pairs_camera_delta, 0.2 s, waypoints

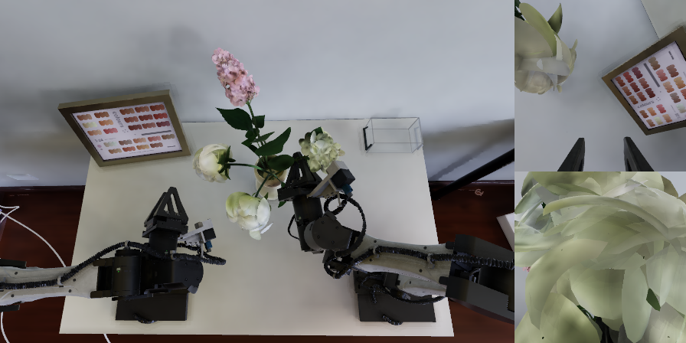R 87 -29 699, -15 -96 25, 76 5 65, 0. L -192 52 714, 1 -91 42, -56 34 75, 36. Camera 910, -4 -32 -95

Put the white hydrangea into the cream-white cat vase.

R: position x=-2 y=+6 z=+20 rotation rx=-1.1 ry=-1.7 rz=-0.3 | L: position x=+0 y=+0 z=+0 rotation rx=+0.1 ry=+0.0 rz=-0.1 grip=+1
